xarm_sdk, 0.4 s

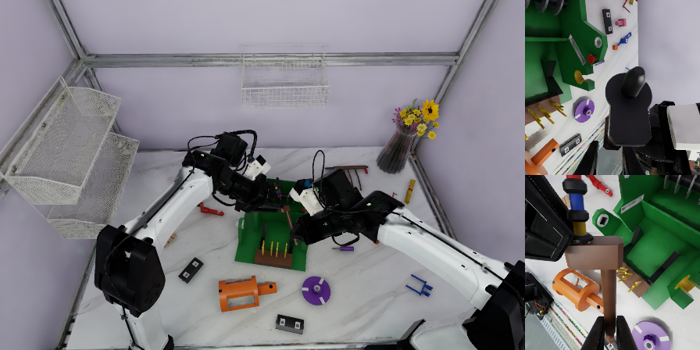R 260 -38 194, 22 56 -80, 48 -77 -41, 9. L 315 13 235, -7 -79 -61, -13 -60 79, 22. Camera -116 60 878, 64 -2 -77, -2 -100 0
right.set_servo_cartesian([260.2, -37.8, 194.5, -152.6, -25.9, 19.1])
right.set_gripper_position(81)
left.set_servo_cartesian([314.9, 12.6, 235.4, 127.6, -3.5, -7.9])
left.set_gripper_position(196)

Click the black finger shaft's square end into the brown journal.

right.set_servo_cartesian([253.9, -38.8, 191.0, -152.5, -24.1, 19.8])
right.set_gripper_position(0)
left.set_servo_cartesian([328.2, 44.5, 260.1, 128.5, -6.8, -6.6])
